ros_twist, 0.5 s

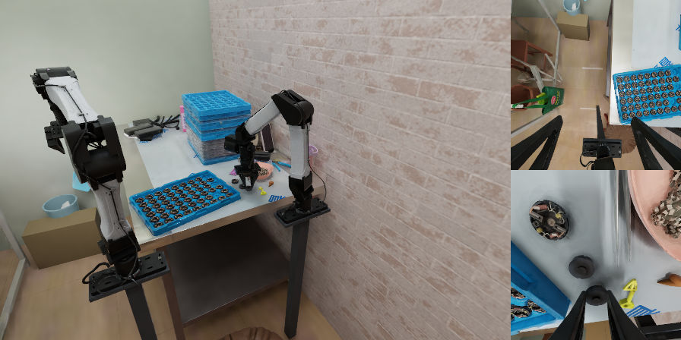R 239 -199 27, -2 -1 -100, -21 -98 2, 30. L 275 355 313, 47 0 -88, 2 -100 1, 95. Camera -662 256 652, 77 -42 -48, -48 -88 0

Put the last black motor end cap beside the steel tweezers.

right_twist: {linear: {x: 0.002, y: -0.002, z: 0.000}, angular: {x: -0.01, y: -0.01, z: -0.01}}
right_gripper: {position: 0.043}
left_twist: {linear: {x: 0.000, y: 0.000, z: 0.000}, angular: {x: 0.00, y: 0.00, z: 0.00}}
left_gripper: {position: 0.095}
